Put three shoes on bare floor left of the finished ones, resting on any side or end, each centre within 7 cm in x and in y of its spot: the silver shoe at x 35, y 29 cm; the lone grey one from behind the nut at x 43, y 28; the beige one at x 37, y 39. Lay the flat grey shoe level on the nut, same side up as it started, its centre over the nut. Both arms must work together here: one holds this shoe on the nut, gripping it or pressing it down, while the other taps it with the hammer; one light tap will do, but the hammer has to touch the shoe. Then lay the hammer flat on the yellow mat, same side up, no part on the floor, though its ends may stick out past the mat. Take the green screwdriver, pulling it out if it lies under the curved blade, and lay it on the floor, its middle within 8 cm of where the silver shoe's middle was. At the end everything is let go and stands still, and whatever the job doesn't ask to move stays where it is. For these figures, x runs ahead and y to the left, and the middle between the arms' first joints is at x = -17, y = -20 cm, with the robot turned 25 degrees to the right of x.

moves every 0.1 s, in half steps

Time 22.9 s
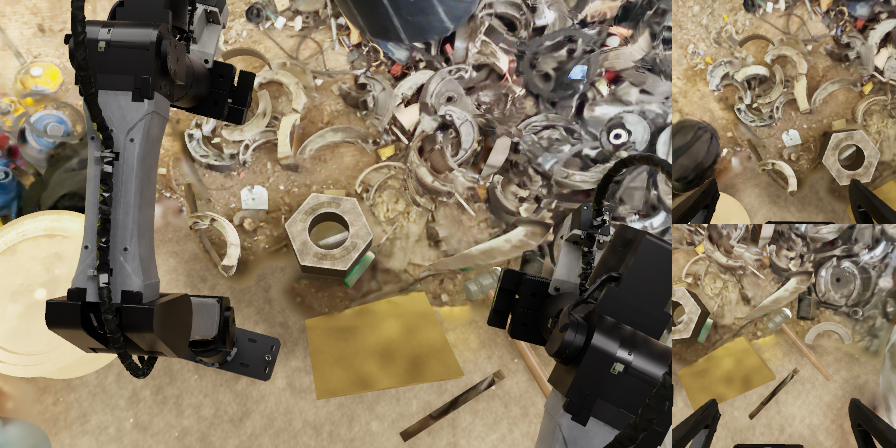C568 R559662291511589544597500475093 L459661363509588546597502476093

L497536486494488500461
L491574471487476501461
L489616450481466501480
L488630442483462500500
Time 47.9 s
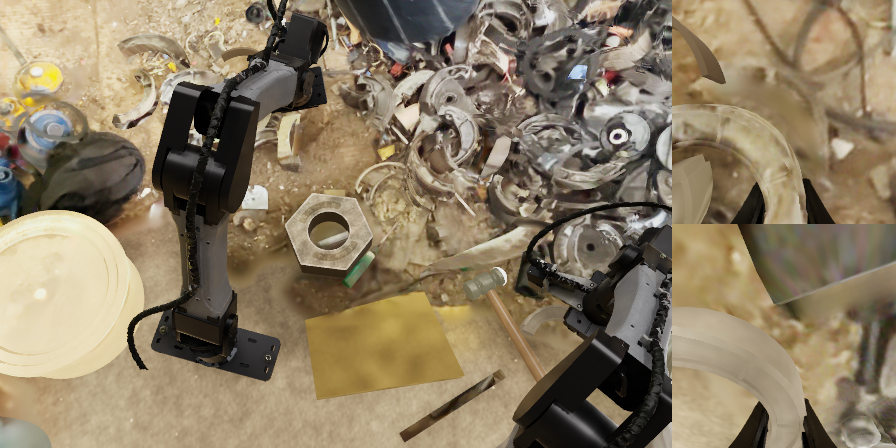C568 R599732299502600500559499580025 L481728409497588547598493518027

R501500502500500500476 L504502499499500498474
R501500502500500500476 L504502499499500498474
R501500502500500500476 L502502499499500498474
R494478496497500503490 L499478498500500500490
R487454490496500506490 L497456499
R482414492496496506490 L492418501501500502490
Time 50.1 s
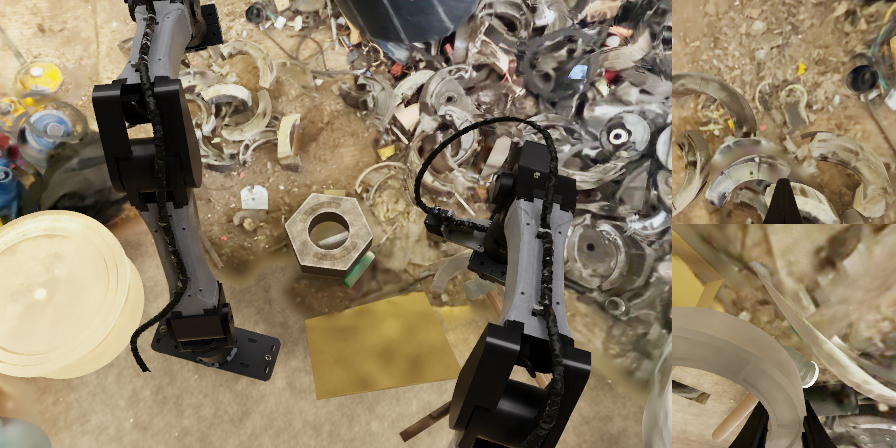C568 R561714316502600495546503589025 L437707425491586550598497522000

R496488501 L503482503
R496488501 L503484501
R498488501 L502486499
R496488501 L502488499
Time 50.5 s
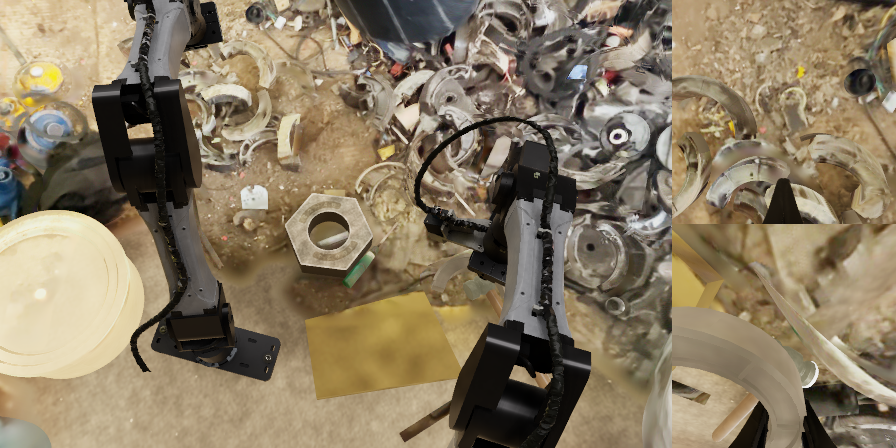C568 R561714316502600495546503589025 L437706425491586551598497522000

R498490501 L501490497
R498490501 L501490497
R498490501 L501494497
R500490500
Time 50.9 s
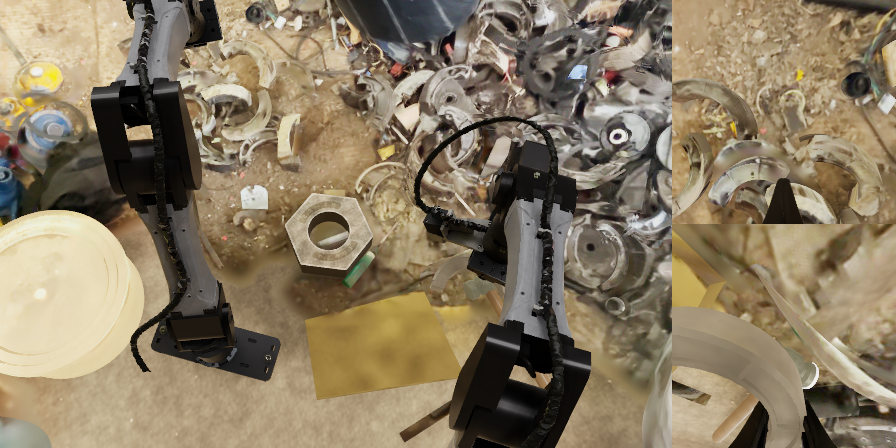C568 R560714316501600495546504589025 L437704425491585552598497522000

R501490502 L499504498
R501490502 L499506498
R501492502 L499506498
R501494504 L501504497
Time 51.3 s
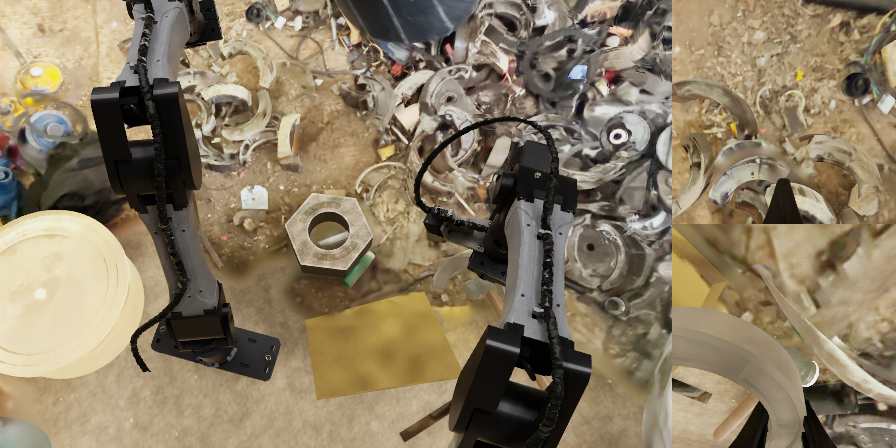C568 R560713316502600496545503589025 L437704425491585552598497522000

R501496504 L501506497
L501504497
L499504498
L499504498
L500504500
L518502502510474494540
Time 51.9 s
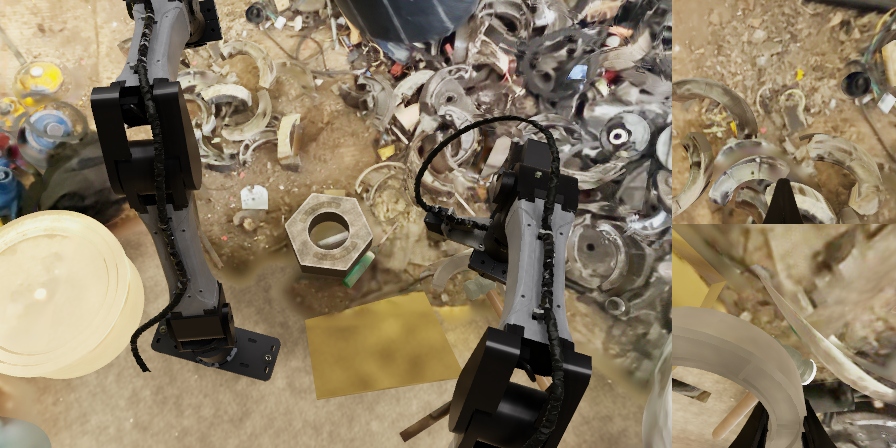C568 R560713316502600497545502589025 L437704425491585552597497523007

L536500503524446489540
L564502499533426479539
L584496500541418473515
L580492501547412467508
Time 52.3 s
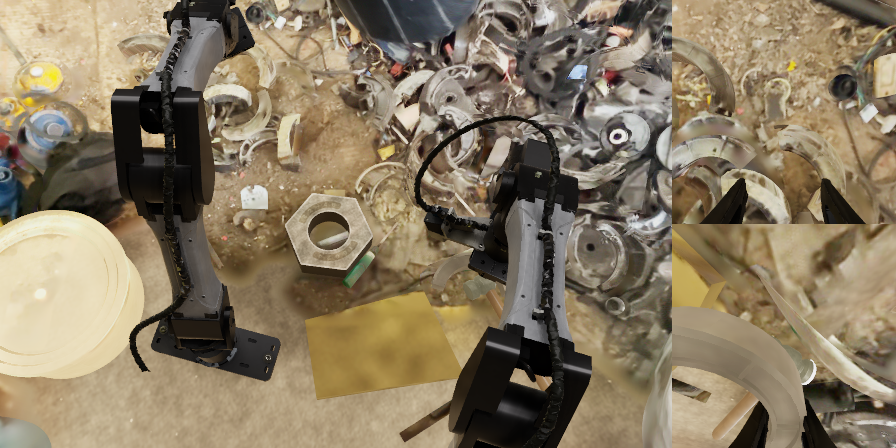C568 R560713316502600497545502589025 L449707422483581555587486548054

L569490501550408463500
L558494499551410459500
L552498495549412455500
L526496496536434467500
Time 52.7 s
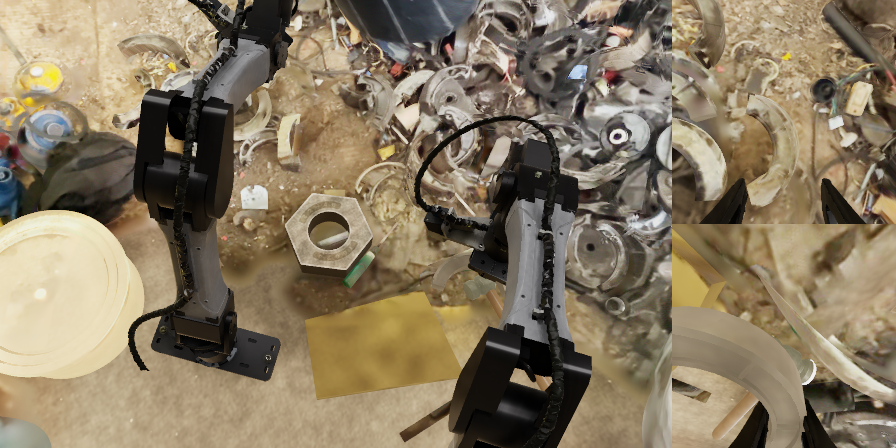C568 R560713316502600497545502589025 L462709419475574562559462571054

L503490501526454479500
L487488505518472491500
L484494504512482498500
L487498501506488500500
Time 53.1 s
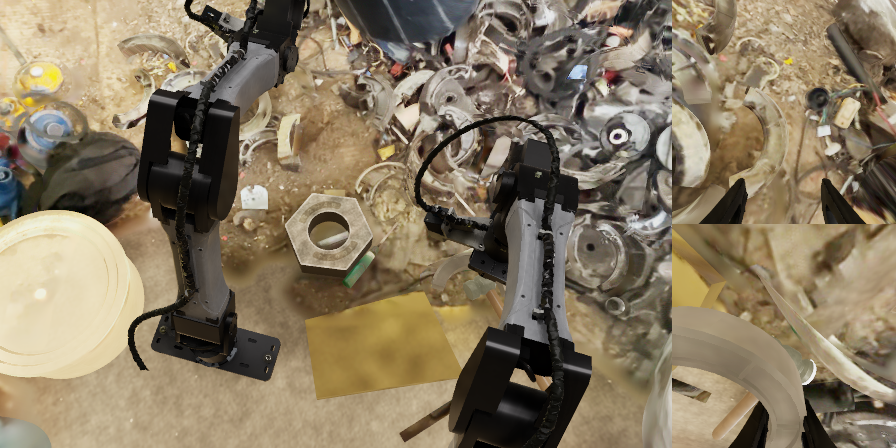C568 R560713316502600497545502589025 L463708420472571564547452574054

L489500498505492502500
L490500497
L495500498
L498496501
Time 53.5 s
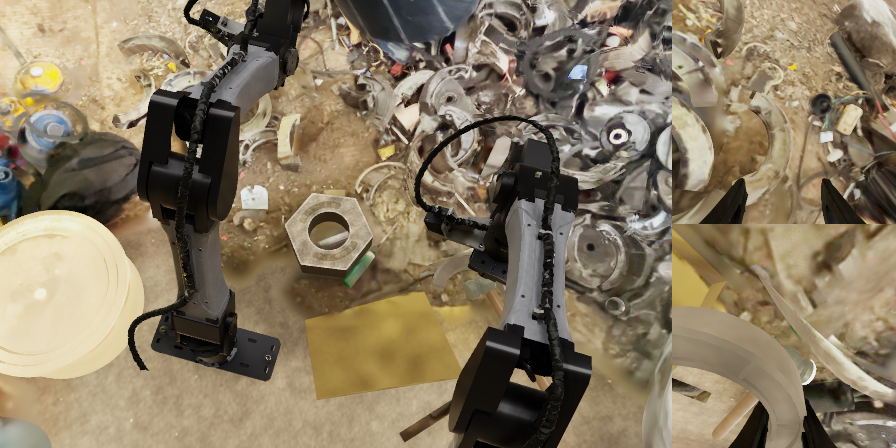C568 R560713316502600497545502589025 L461708420469570564545451575054

L501496502
hold
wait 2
L498524518500504496500
L497546537503508492500
